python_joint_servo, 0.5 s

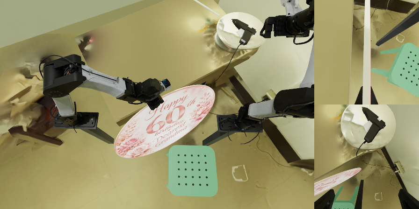R joints -12 76 98 -84 -5 -12, 275 -442 314, 48 0 -88, 3 -100 2, 95. L joints -76 108 53 0 0 -20, 107 -19 13, 15 -56 -81, -84 -50 19, 6. Camera -224 -14 839, 35 2 -94, 2 -100 -1
right.servo_j([-0.206, 1.332, 1.712, -1.460, -0.092, -0.213])
right.gripper.move(0.095)
left.servo_j([-1.324, 1.879, 0.925, 0.002, -0.007, -0.357])
left.gripper.move(0.006)

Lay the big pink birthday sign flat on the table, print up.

left.servo_j([-1.310, 1.803, 0.963, -0.107, 0.006, -0.347])
left.gripper.move(0.000)
